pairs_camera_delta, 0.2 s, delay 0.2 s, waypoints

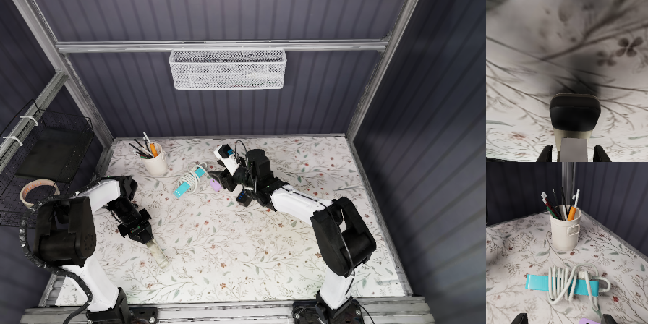R -89 22 860, -83 -21 51, 50 -68 53, 51. L -337 265 895, 29 79 54, 75 -53 39, 29. Camera 904, 0 -62 -78

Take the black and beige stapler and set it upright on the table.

R: position x=-1 y=+3 z=+3 rotation rx=-0.9 ry=-0.3 rz=-0.8 grip=-1 | L: position x=-2 y=+7 z=-3 rotation rx=-2.1 ry=-0.4 rz=+0.9 grip=-29
